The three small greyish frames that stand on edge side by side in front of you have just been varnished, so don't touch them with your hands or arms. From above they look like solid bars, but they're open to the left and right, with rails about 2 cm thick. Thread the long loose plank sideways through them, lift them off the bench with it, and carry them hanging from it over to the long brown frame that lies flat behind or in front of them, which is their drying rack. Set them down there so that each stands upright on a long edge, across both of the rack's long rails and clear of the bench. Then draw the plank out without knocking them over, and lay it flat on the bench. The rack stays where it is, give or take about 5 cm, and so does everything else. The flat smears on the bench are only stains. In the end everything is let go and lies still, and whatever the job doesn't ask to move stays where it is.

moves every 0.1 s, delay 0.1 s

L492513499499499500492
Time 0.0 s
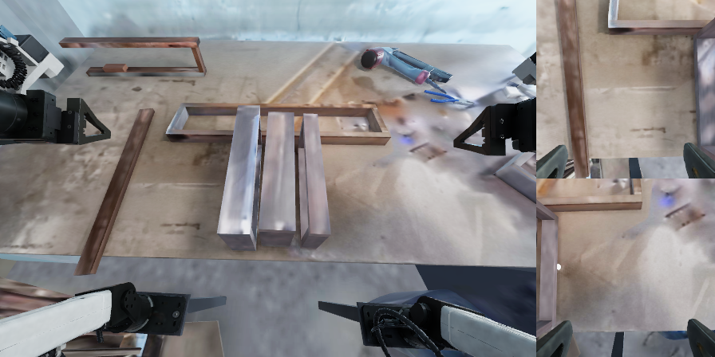C559 R592564306501588547600502494094 L414563316505587548600498495094

L484526498499499500492
L478535497499499500495
L484520499503500501500
L486513502506502501500
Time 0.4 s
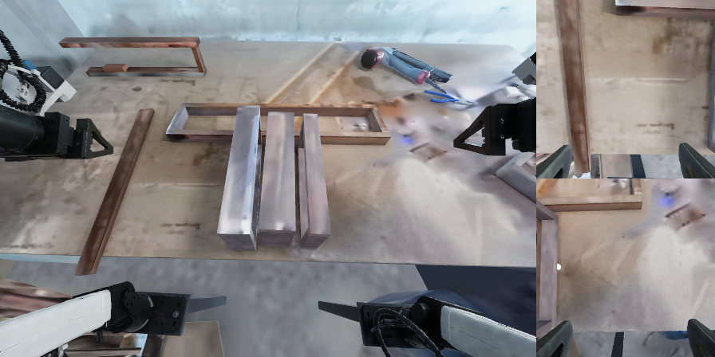C559 R592564306501588547600502494094 L408575315503591541600497499086

L485514503508503501500
L480524500506501500500
L486517501505502500500
L487516504506503500500
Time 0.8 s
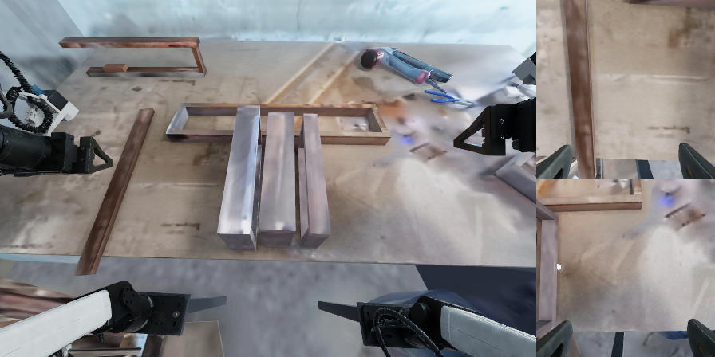C559 R592564306501588547600502494094 L402584313501592540600498501086

L485517505507503500500
L481526502505502500500
L487517503505502500500
L486516505505503501500
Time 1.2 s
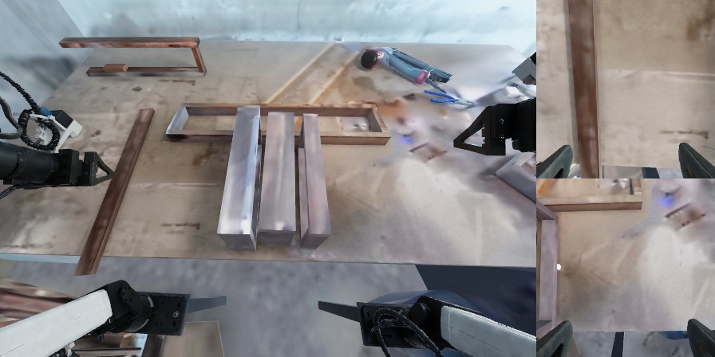C559 R592564306501588547600502494094 L396594312501592540600498503086

L484520506505503500500
L479530503504502500500
L485524503503502499500
L485524505503502499500
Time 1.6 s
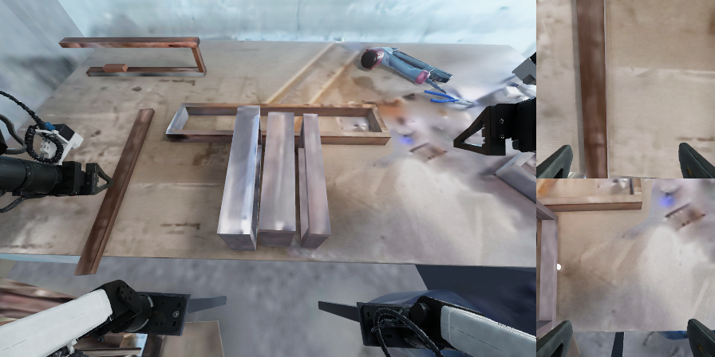C559 R592564306501588547600502494094 L390602311499592540600499504086

L483525507504502500500
L480531505503501499500
L485526504502502499500
L487520505503502499500
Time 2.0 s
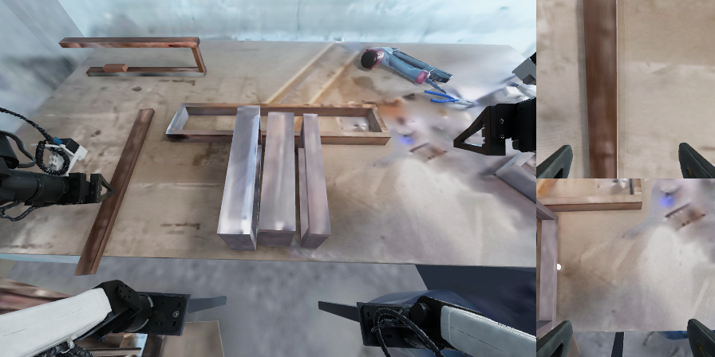C559 R592564306501588547600502494094 L385612311499592539600499505086

L488516506504503500500
L489516504503502499500
L492516503503502499500
L494512503503502498500
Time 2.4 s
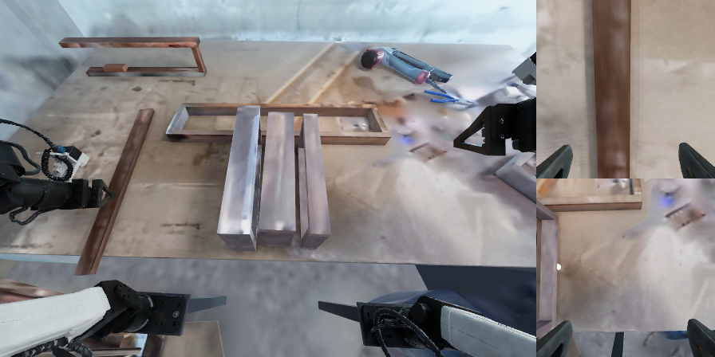C559 R592564306501588547600502494094 L380618311498592539600500505086

L496510503503502498500
L496508504503502498500
L498509503502502498500
L499509502502502497500
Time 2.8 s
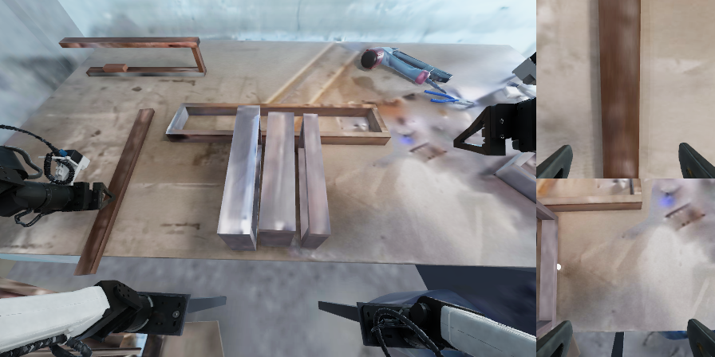C559 R592564306501588547600502494094 L378621312497592539600501505086

L499509501502501497500
L500507501502501497500
L501505501502501497500
L502503502502502497500
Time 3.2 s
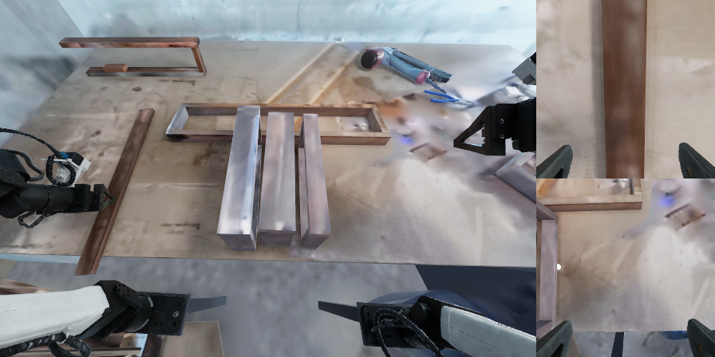C559 R592564306501588547600502494094 L376623312496592539600502505086

L503502501502502497500
L504502501501502497500
L504502501501501497500
L504502501501501497500
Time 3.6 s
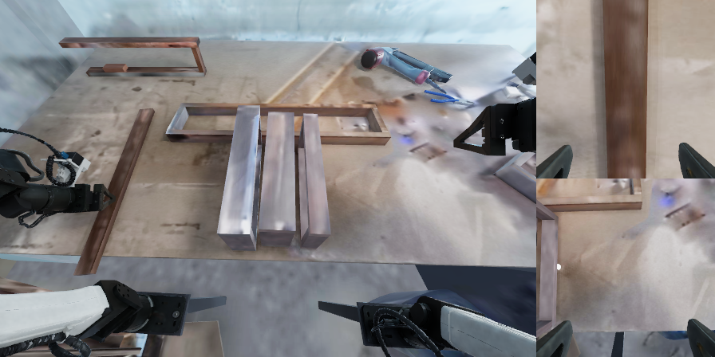C559 R592564306501588547600502494094 L376623312496592540600502505086

L504502501502501497500
L504502500501501497500
L504502500501501496500
L504502500501501496500
L504502500501501496500
L504501500501501497500
L504501500501501497500
L504501500501501497500
L504501500501501497500
L504501500501501496500
L504501500501501497500
L504502500501501497500
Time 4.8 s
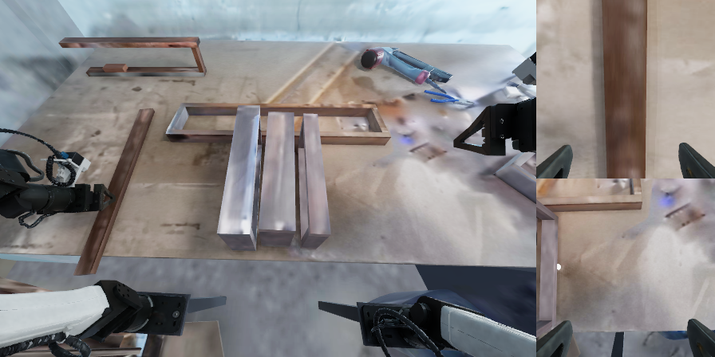C559 R592564306501588547600502494094 L376623312497592540600501505086

L503502500
L503502500
L503502499
L503502499
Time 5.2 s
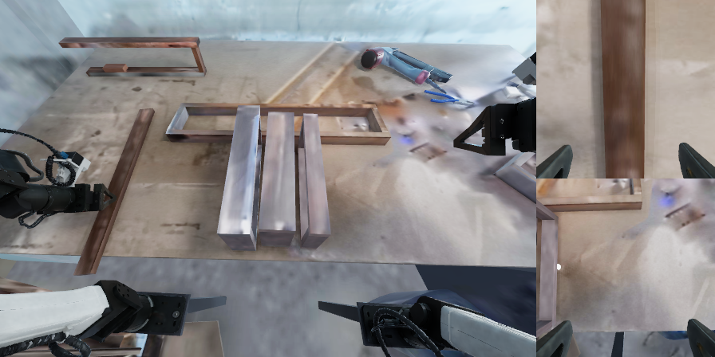C559 R592564306501588547600502494094 L376623312498591541600500505086

L502502499
L502502499
L502502499
L501512499
L499523498
L499529498
L498528501
L497520505503501501500
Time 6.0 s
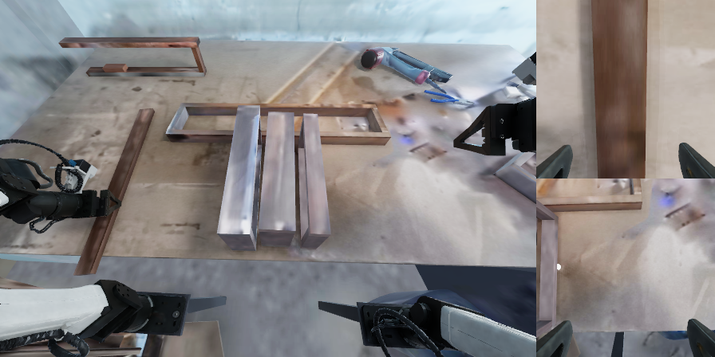C559 R592564306501588547600502494094 L377631310500592538600498505086

L495516506503501502500
L496512506503501502500
L497510505503501501500
L498505504
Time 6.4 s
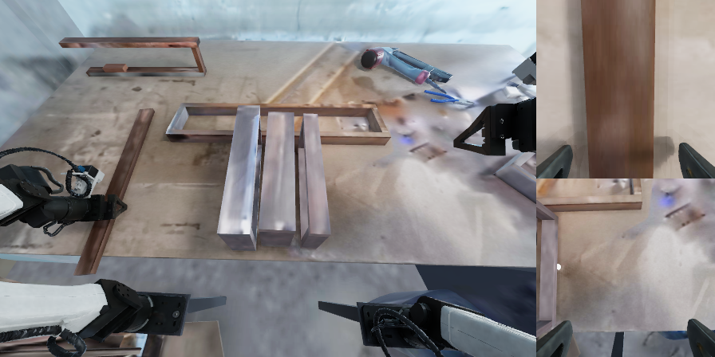C559 R592564306501588547600502494094 L377636311500592539600498504086

L499503502
L500503500
L501503500
L501503500500500499460
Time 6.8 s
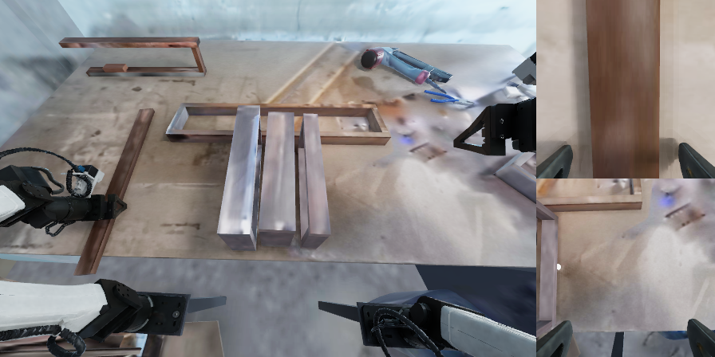C559 R592564306501588547600502494094 L376636312499591541600499504086

L502503499500500499460
L502503499500500499460
L502503498499500499460
L501503498499500499460
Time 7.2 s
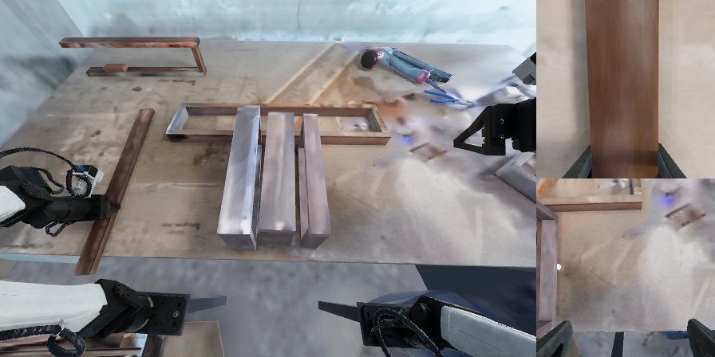C559 R592564306501588547600502494094 L376636312499591541600499504046

L502503498499500499460
L502503498499500499460
L500494503501500500490
L498485507504501501490
L496475514508501502490
L493465520511502503490
L492449520513504504490
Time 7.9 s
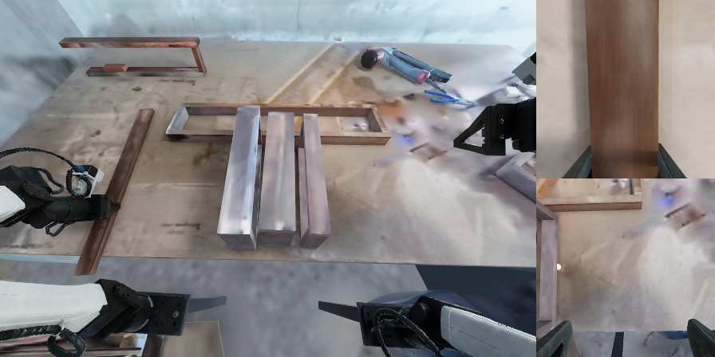C559 R592564306501588547600502494094 L376636312499591541600499504046

L492432519515507504490
L493429506514512504490
L495433497513515503490
L500445490510517502490
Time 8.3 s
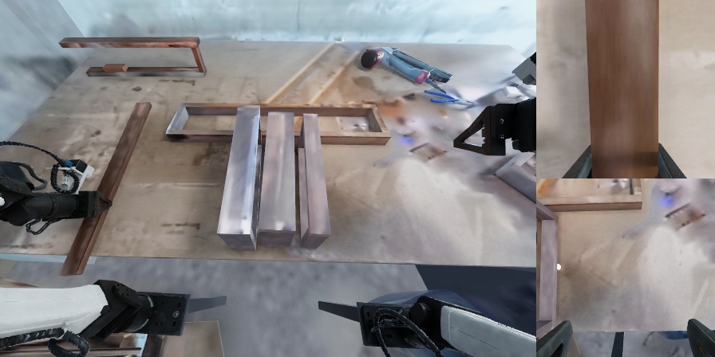C559 R592564306501588547600502494094 L374627311501590543600499500046

L506458491508516500490
L509465494507516500490
L508466497508515500490
L505464500509513502490
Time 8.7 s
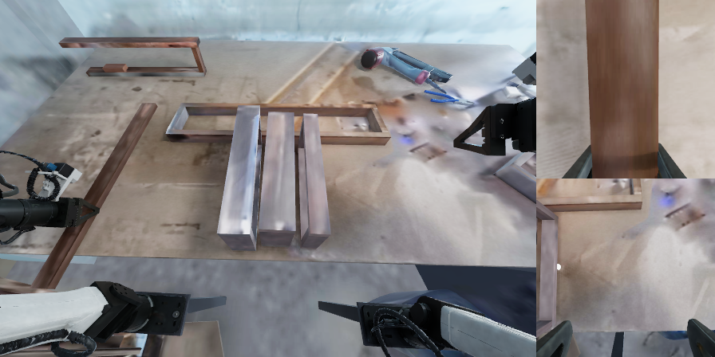C559 R592564306501588547600502494094 L375623303508591540599496489046

L503464503511511502490
L503465505511510502490
L503466506511509502490
L503466507511508502490
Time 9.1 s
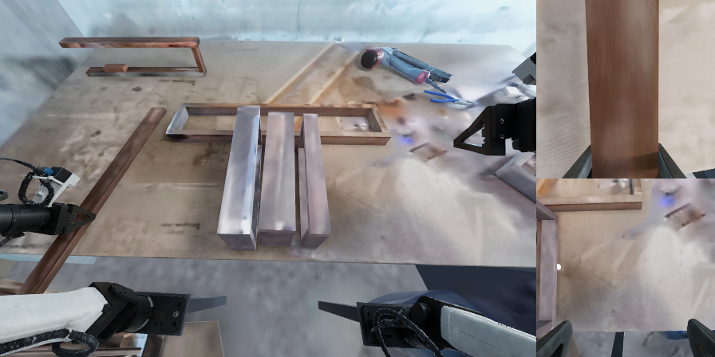C559 R592564306501588547600502494094 L376621299513592537598494482046

L503467507511508501490
L503467508511507501490
L503469510511505501490
L503471512512504501490
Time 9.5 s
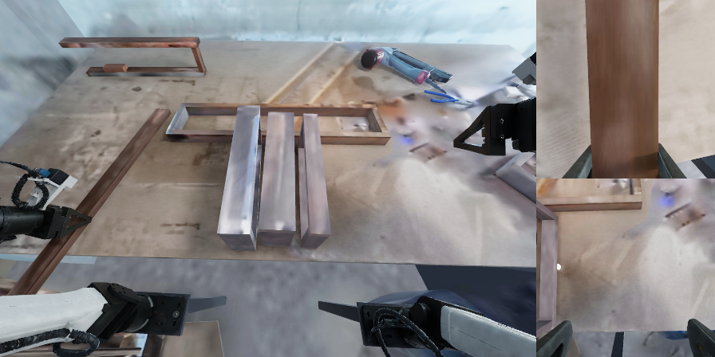C559 R592564306501588547600502494094 L376620297514592536597494477046

L503472513512503501490
L502472514512502501490
L502472514512502501490
L502472514512502501490
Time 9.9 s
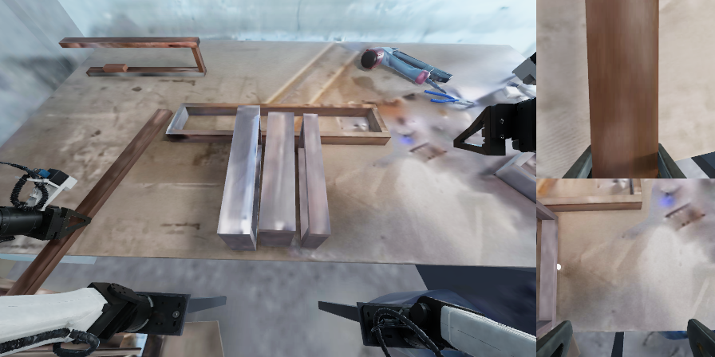C559 R592564306501588547600502494094 L376619297515592536597494475046

L502472514512502501490
L502472514511502501490
L502472514511502501490
L502474513511502501490
L503479512510501500490
L503481511509501499490
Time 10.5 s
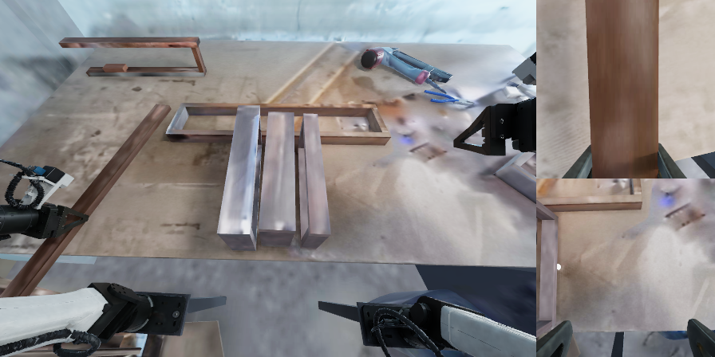C559 R592564306501588547600502494094 L375617298514591538597496475046

L503482511508501499490
L503482510508501500490
L502482510508501500490
L502482511508501500490
L502482511508501500490
L502482511508501500490
L502482511508501500490
L502482510508501500490
L502483510508501500490
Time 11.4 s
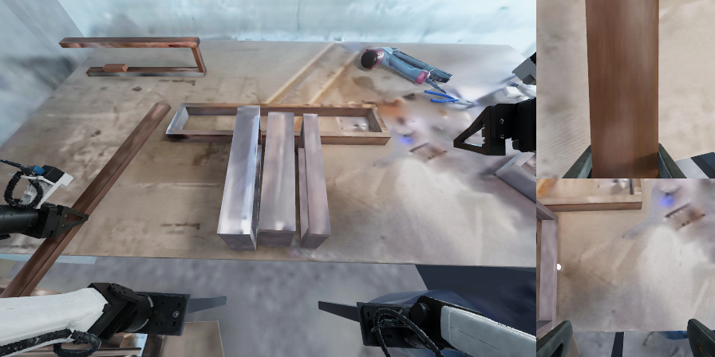C559 R592564306501588547600502494094 L376616298514591539597496474046

L502487508506501499490
L502492506504501499490
L502494504503501499490
L501495504503501499490
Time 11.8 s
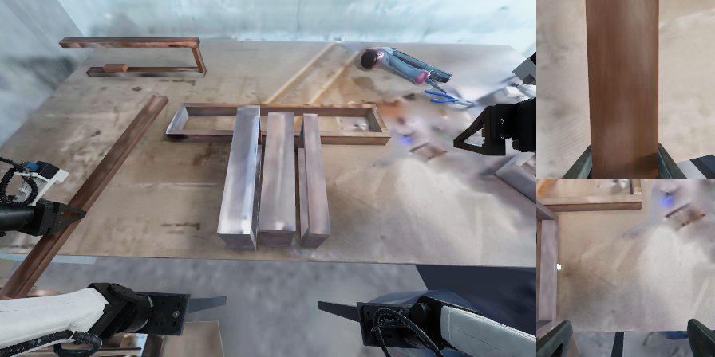C559 R592564306501588547600502494094 L376614299514590542597497474046

L501495504503501499490
L501495505503501499490
L501495505503500499490
L501495505503500500490
L506496497502505498490
L512497488501510497490
L519498478500516494490
L525499471499520493490
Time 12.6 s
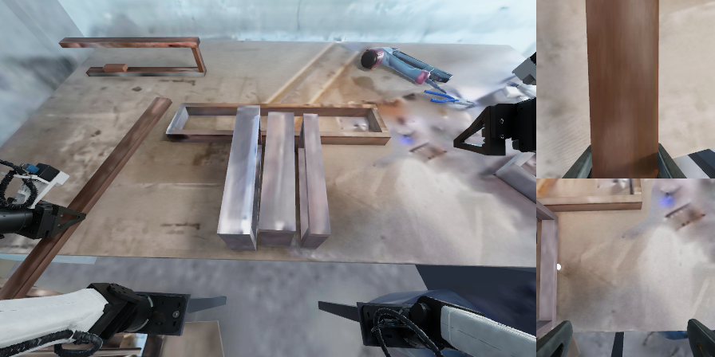C559 R592564306501588547600502494094 L377614297516590541595496470046

L531499468498524491490
L535499467498527490490
R492508501501506505500 L538498469497528488490
R485516501501512511500 L540498469496529487490
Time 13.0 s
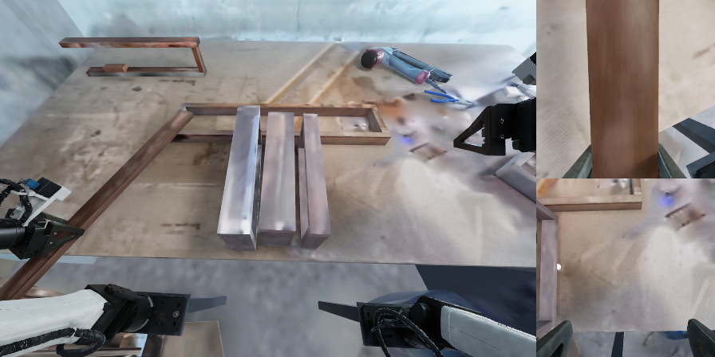C559 R592564306501588547600502493094 L382614288527590535587493452046

R479522501502518515500 L542498472495529486490
R475517503505521517500 L544500473493529485490
R475513505507523518500 L547503483493529487490
R476512507508524519500 L551505493493529489490
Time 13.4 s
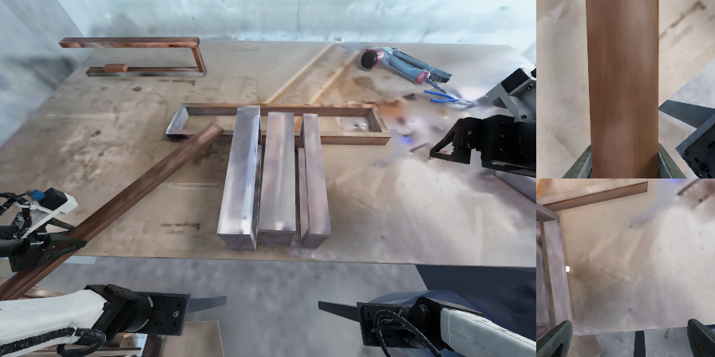C559 R586573306497590544597514479094 L389613283537589527572491431046

R476513508508524520500 L554507506496527493490
R475514508508524520500 L554510511499524495490
R481505508507518515500 L542508504499515496490
R480505508508518516500 L536508510503511498490
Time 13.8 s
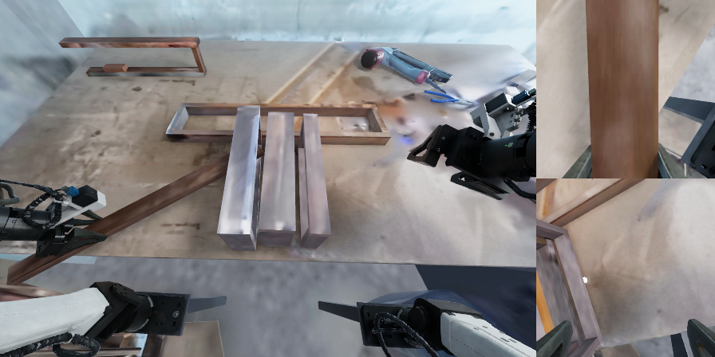C559 R579581306493588547587529460094 L400614288542589517548494413046

R480507509508519517500 L536509516507509500490
R483507505506515514500 L532509513505506498490
R482506506506517514500 L535509515507507498490
R480507509507519516500 L534509519510506498490
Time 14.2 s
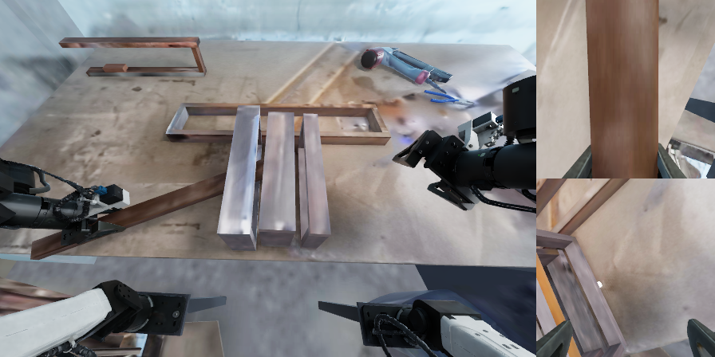C559 R574585307490585551576540448094 L408615294538590520536506407046

R476514507507521518500 L539510526514508500490
R478515507506524519500 L542508529516509500490
R479513509507525519500 L539507532518507500490
R479511511508526520500 L537506535519506500490
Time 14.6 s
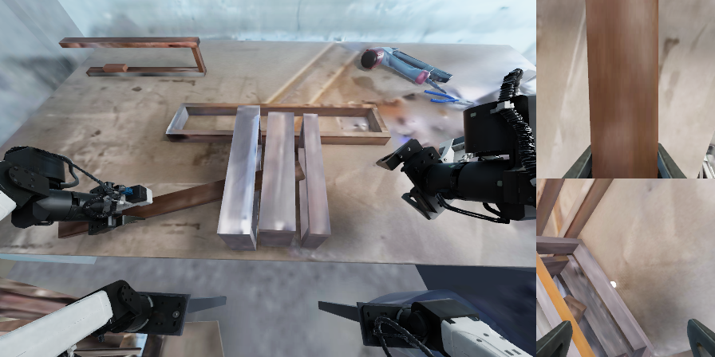C559 R566593307486583554559551437094 L418616302536589530522523405046

R479511511508526520500 L536504536520506500490
R479511511508527520500 L535501538522506500490
R487503511508521515500 L523500530517502499490
R487503511508521516500 L522498531518502500490
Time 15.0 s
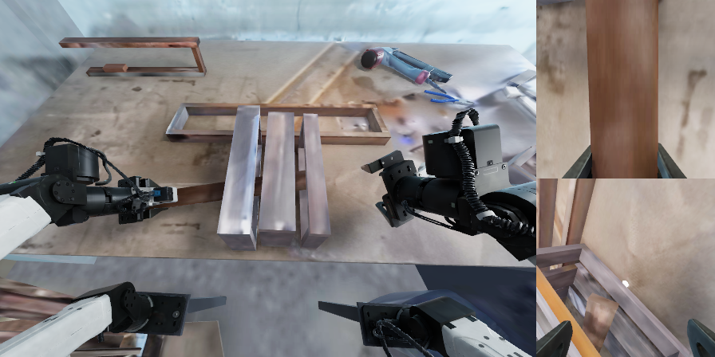C559 R559601307484580558536559428094 L430618310538583541510540409046

R487503511509521516500 L524497532519503500490
R487503508507517513500 L521498528516502500490
R488503508506517513500 L520498526516502500490
R490500510507517513500 L515497527515500500490
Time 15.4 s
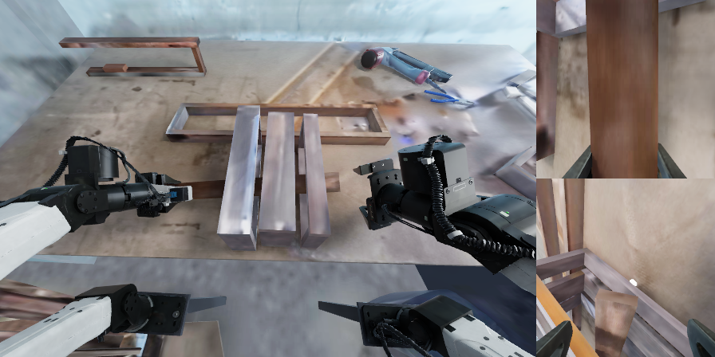C559 R555605308485576563517565426094 L438617315542577549502553415046

R490504508506516512500 L515498526515500501490
R492505506505514510500 L514499523513500500490
R495501507504511507500 L511501521511499500490
R499500506503508504500 L507502519509498500490
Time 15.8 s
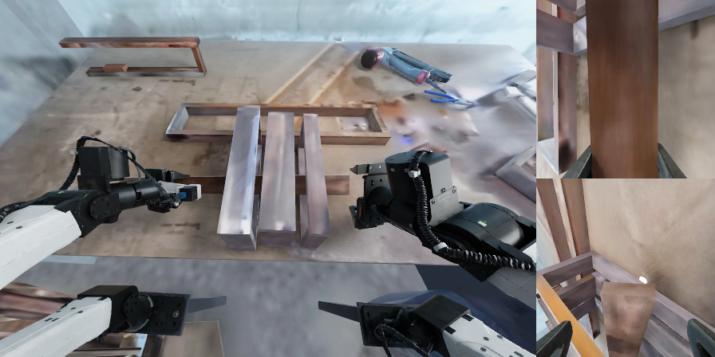C559 R551607309485572567502568427094 L444616320545571555497563422046

R500499505503505502500 L506501518508497500490
R500499503502503501500 L506501517507497499490
R500500502 L506501516507497499490
L506502516507497499490
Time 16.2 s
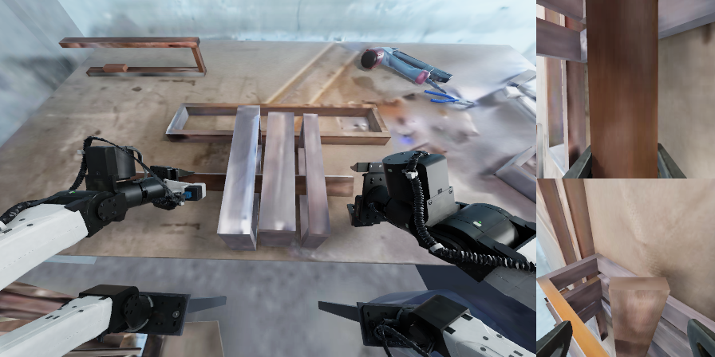C559 R551606310486571569498569428094 L446616322546568557494567426046

L505502514506497499490
L502502513505496499490
L500502511504495499490
L499503510504495499490
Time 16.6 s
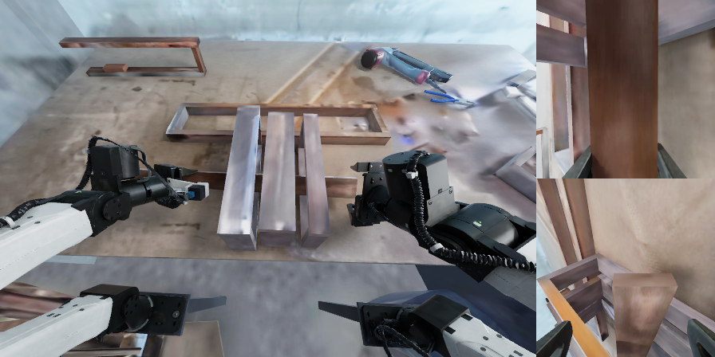C559 R551606310487571569497570428094 L448615323547566558493569428046

L499503509503495499490
L499504509503495499490
L499503509503495499490
L499503509503495499490
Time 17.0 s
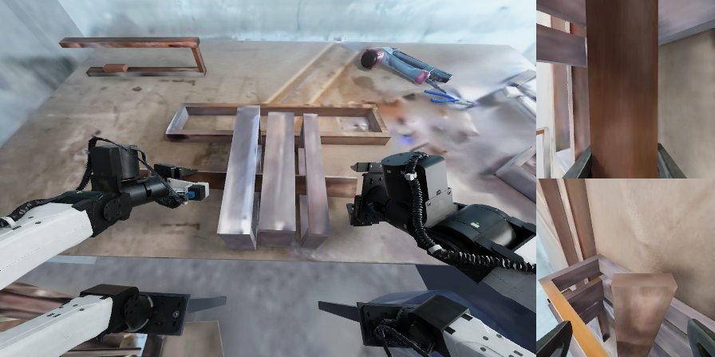C559 R551607310487570570496570429094 L448615324547566559493569428046

L499503509502495499490
L499503509502495499490
L499503509502495499490
L499503509502495499490
L499503509502495499490
L499502508503495499490
L499499508504496499490
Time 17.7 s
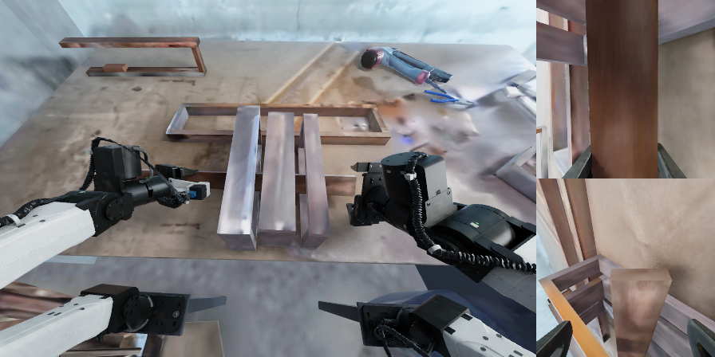C559 R551607310487570570496570429094 L448617324546566559494569427046

L499496507504497499490
L500494507504499499490
L500494506504499499490
L500495506504499500490
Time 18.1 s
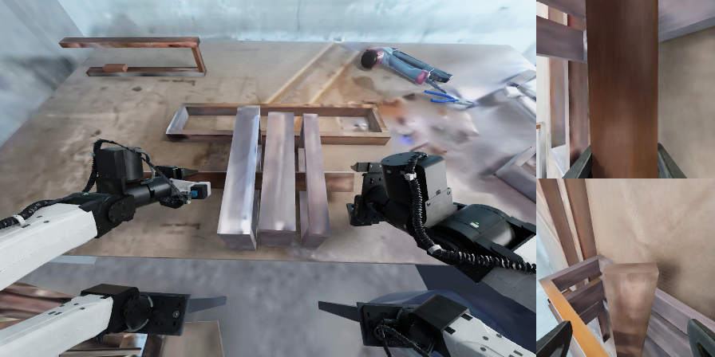C559 R551607310487570570496570429094 L448617324545566560496569427046

L500495506504499500490
L500495505503500500490
L500495505503500500490
L500495505503500500490
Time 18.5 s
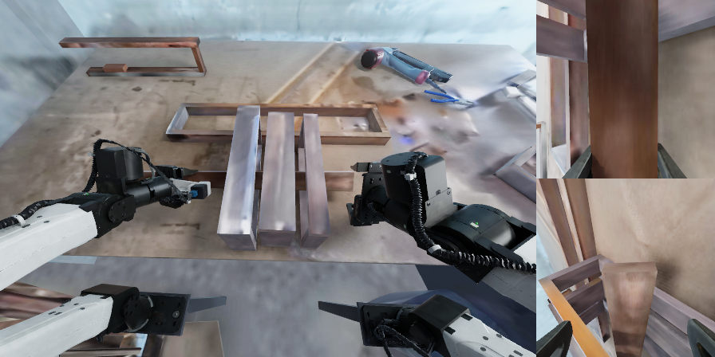C559 R551607310487570570496570429094 L448617325545566560496569428046

L500495505503500500490
L501495505503500499490
L501495505503500499490
R499508508500499501500 L500498502501500500490
R498516515499498501500 L500500500500500500490
R496523523
R493520526501497501500
R492511525504497502500
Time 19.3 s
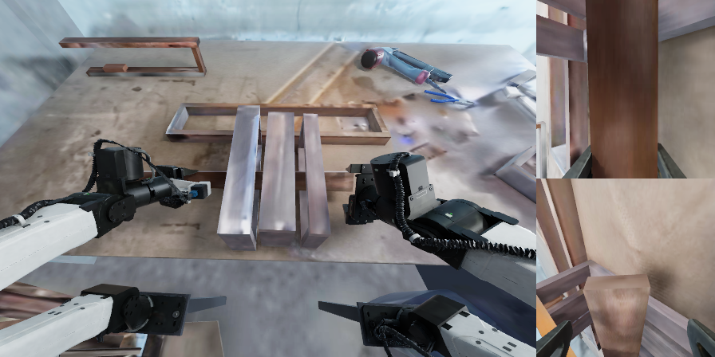C559 R551614313488574567497567426094 L448617325545566560496569428046

R492506523505497503500
R494504521505497503500
R495504519504497502500
R496503515503497501500
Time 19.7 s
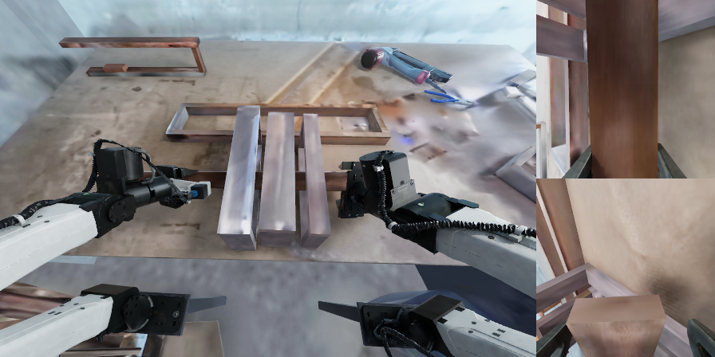C559 R549619319487573567497568426094 L448617325545566560496569428046

R497501512503497501500
R497500512503498501500
R498501512503498501500
R498501510502498501500
